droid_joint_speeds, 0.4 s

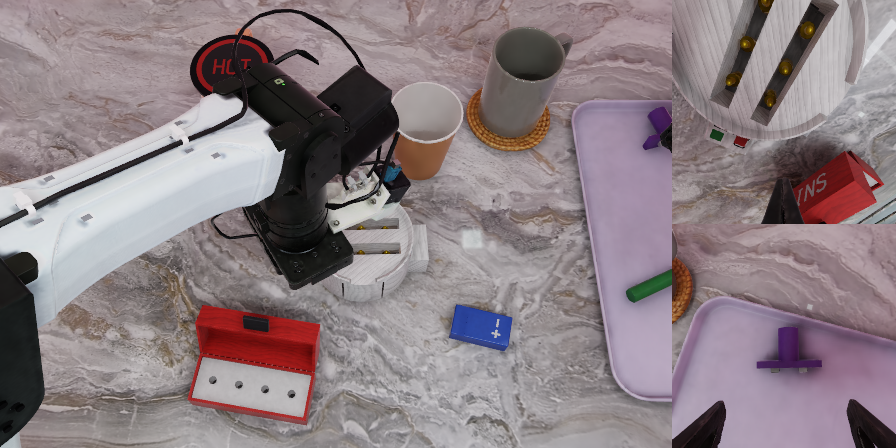R joints -18 108 71 -26 -18 -31, 434 -399 78, 52 15 -84, 27 -96 0, 87. L joints -43 113 90 -68 0 16, 266 53 93, -1 1 -100, -86 -51 0, 0. Camera -5 1 723, 45 2 -89, 1 -100 -2

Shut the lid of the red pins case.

[0.00, -0.02, -0.02, 0.01, 0.00, 0.01, 0.07, 0.00, -0.23, -0.28, 0.07, -0.02, -0.73, 1.00]
